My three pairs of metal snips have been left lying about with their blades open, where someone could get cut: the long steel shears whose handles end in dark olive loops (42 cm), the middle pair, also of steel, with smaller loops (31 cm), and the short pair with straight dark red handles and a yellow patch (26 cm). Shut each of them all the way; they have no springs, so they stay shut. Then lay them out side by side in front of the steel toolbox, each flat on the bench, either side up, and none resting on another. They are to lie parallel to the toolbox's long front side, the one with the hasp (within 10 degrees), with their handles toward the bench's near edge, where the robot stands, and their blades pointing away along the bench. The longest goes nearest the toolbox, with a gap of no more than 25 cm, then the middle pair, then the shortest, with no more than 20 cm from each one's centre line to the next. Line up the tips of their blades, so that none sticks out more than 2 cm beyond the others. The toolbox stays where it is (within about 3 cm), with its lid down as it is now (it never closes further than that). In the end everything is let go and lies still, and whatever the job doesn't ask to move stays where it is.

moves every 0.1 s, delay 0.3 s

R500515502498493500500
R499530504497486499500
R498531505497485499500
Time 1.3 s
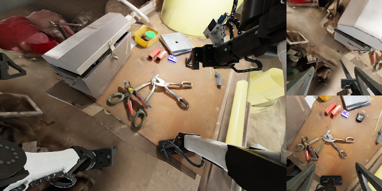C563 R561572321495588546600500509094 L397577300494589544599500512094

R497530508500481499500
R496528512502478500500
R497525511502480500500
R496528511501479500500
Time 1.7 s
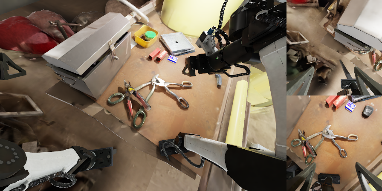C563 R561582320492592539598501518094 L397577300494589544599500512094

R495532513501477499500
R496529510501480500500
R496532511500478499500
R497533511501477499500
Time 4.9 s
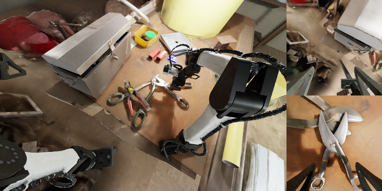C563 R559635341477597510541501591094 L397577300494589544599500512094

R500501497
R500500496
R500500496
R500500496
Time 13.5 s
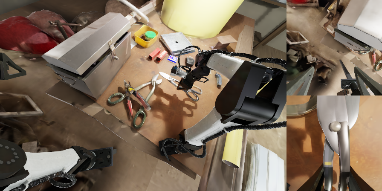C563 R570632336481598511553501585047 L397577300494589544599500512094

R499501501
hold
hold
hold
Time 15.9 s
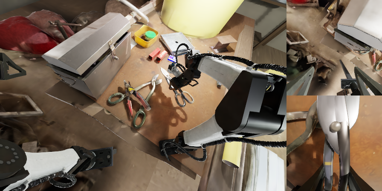C563 R559632332488598513590505543047 L397577300494589544599500512094

R503507500500535494490
R504508499500535493490
R505510500500535493490
R505512499500534494490
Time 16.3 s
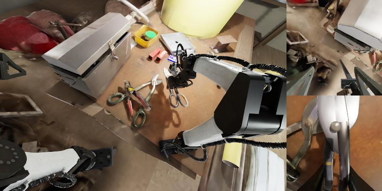C563 R556633331493599511599506515047 L397577300494589544599500512094

R507514500499534494490
R508516499499534494490
R508523500498530493490
R508531499498526493490
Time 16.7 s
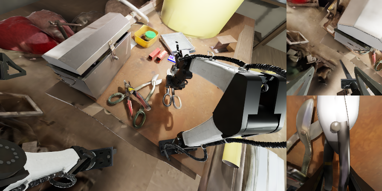C563 R553633330496599510599505487047 L397577300494589544599500512094

R509537499498518493490
R510539498498512493490
R511533500499508493490
R511528503500506492490
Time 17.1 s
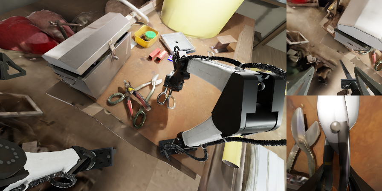C563 R552636329498600510593505463047 L397577300494589544599500512094

R511525503501505492490
R511525502500504492490
R511524499499504492490
R511525498499504492490
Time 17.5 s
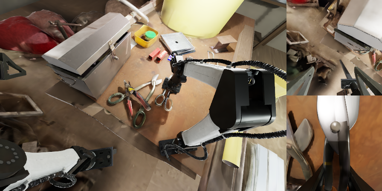C563 R552642329499600508591505458047 L397577300494589544599500512094

R511525498499503492490
R511525497499503492490
R511522498499503493490
R511519497499503493490
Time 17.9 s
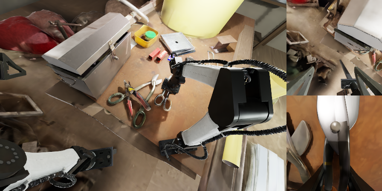C563 R552644330499600509590505458047 L397577300494589544599500512094

R511516498499503492490
R511516497498503492490
R511516496498503492490
R511516496498503492490
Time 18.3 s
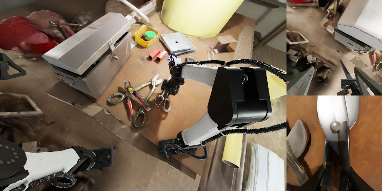C563 R552646330499600510590505458047 L397577300494589544599500512094

R510514496498503493490
R508510496498503495490
R507508496498502496490
R506508495498501497490
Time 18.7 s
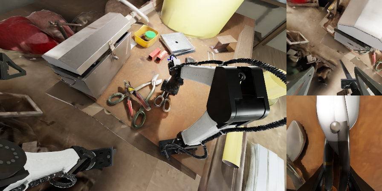C563 R553648330502599510590503457047 L397577300494589544599500512094

R505508495498500498490
R504507495
R504507495
R504507495
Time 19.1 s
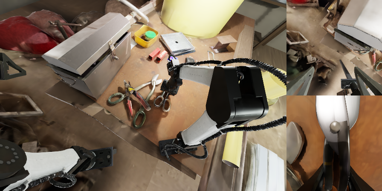C563 R553648330505599510590500456047 L397577300494589544599500512094

R503507495
R503507495
R503507495
R503507495
R503507495
R503507495
R503501495497500500514
R503496495497500500507
R503492495497500500514
R502488495497500500505
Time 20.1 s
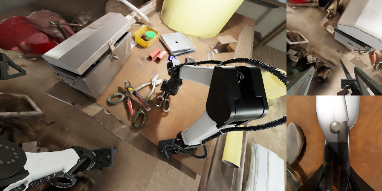C563 R553648330505599511590500456047 L397577300494589544599500512094

R501479495498500501517
R500471496498500501514
R489453495499495501528
R478437496501490500521
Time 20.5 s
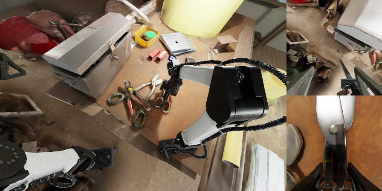C563 R554648330507599510590498456063 L397577300494589544599500512094

R467437493503485499511
R459445488504480499500
R467462483501482498500
R468473483501482498500
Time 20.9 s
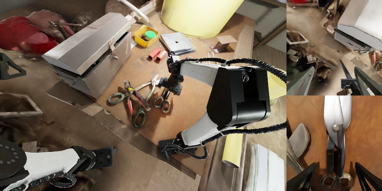C563 R551640331508599510591497459093 L397577300494589544599500512094

R465476487502480498500
R467476490504481499500
R463477490505480499500
R461478492506479499500
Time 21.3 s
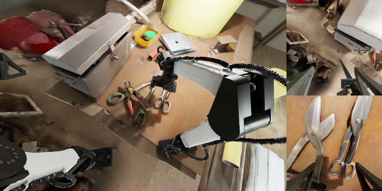C563 R540634328509599513597494475093 L397577300494589544599500512094

R465479494506481500500
R461480495507480501500
R459481497508480501500
R462481499508481502500
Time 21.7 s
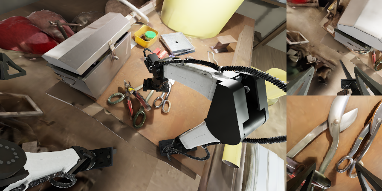C563 R528634324510598516599491495093 L397577300494589544599500512094

R457483500508480502500
R458484501507480502500
R458485501507480502500
R468487503505485503500
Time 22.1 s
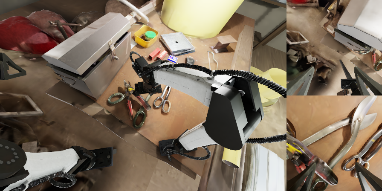C563 R518633321509597522599488512093 L397577300494589544599500512094

R473487504505488503500
R475487505505489503500
R474486505505489503500
R473486504504489503500
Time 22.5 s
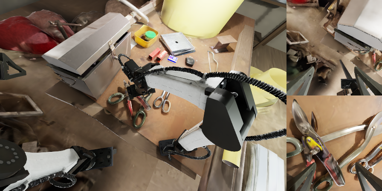C563 R508633319506596526595487527093 L397577300494589544599500512094

R476486504504490503500
R479486505504491503500
R481487504503492503500
R480487504503493504500
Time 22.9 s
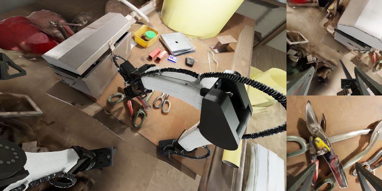C563 R504633319504596529593486533093 L397577300494589544599500512094

R479486503503493504500
R480486503503494504500
R483485504502495504500
R486486505502496503500
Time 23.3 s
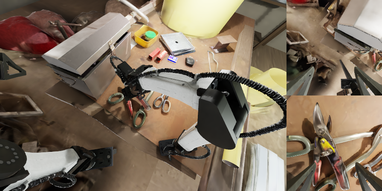C563 R501634319503595530592485537093 L397577300494589544599500512094

R488486505502496503500
R489486504502496503500
R489486504502496503500
R491488503501496503500
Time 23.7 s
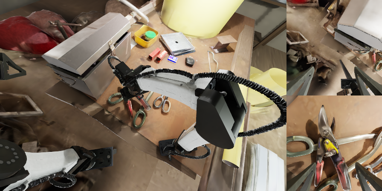C563 R499633319503595531591485538093 L397577300494589544599500512094

R495493500500497502500
R498496498
R499498497
R499498497
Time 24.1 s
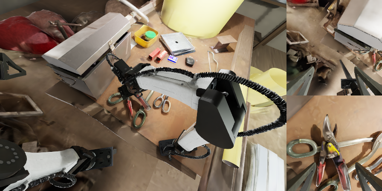C563 R497631321500594533591486540093 L397577300494589544599500512094

R499498497
R500498498
R500498498
R501498499
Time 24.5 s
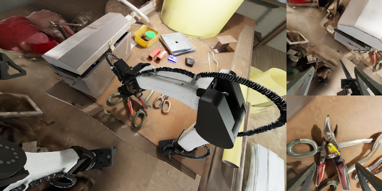C563 R497631321500594533590486541093 L397577300494589544599500512094

R501497499
R501497500
R501497500
R500497500
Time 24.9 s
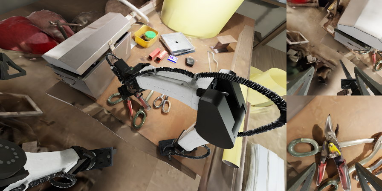C563 R496631321499595532590487542093 L397577300494589544599500512094

R498505501499500495500
R496513502497499490500
R496520502498499490500
R502533500497500489500
R510537497497501490500
R510534499498501491500
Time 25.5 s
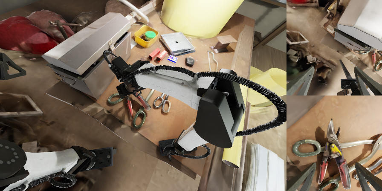C563 R494629322498595532590487543093 L397577300494589544599500512094

R511535498499501492500
R511537498499501493500
R512537497500501493500
R511535498500501494500
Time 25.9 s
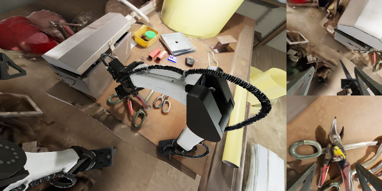C563 R493633321501595530589485544093 L397577300494589544599500512094

R510532498501501495500
R510530499501501495500
R509526499501501495500
R507523501501501495500
